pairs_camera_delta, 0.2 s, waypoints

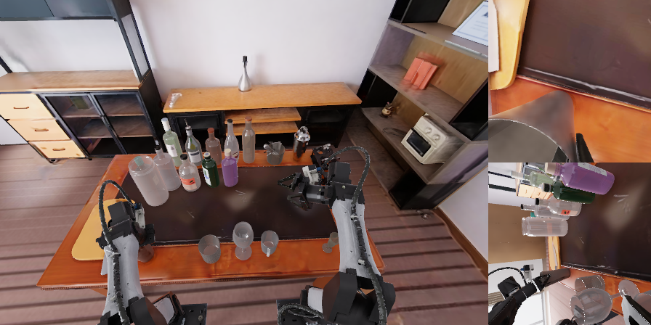R 148 100 710, -76 -1 65, 49 65 59, 93. L -370 278 741, -20 37 91, 95 -15 27, 8. Camera 872, 0 -70 -72

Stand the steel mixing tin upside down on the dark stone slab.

R: position x=-30 y=-21 z=-9 rotation rx=+2.0 ry=-12.1 rz=+11.0 | L: position x=+6 y=-15 z=-10 rotation rx=-0.1 ry=+1.6 rz=-1.3 grip=-8
